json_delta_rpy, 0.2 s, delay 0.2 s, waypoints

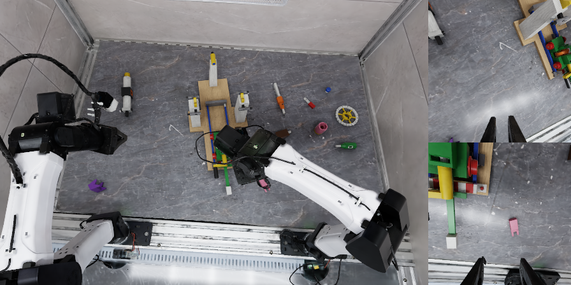R 192 -94 128, 9 -14 -99, 32 -93 16, 40. L 250 286 197, 38 -35 -86, -23 -93 28, 13. Camera 23 20 829, 34 1 -94, 6 -100 1

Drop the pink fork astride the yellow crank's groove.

{"right": {"position": {"x": 2.1, "y": -34.9, "z": -30.0}, "rotation": {"roll": -1.2, "pitch": 11.0, "yaw": 5.2}, "grip": 0.43}, "left": {"position": {"x": -0.3, "y": 0.0, "z": 0.3}, "rotation": {"roll": -0.2, "pitch": 0.2, "yaw": 0.1}, "grip": 0.13}}
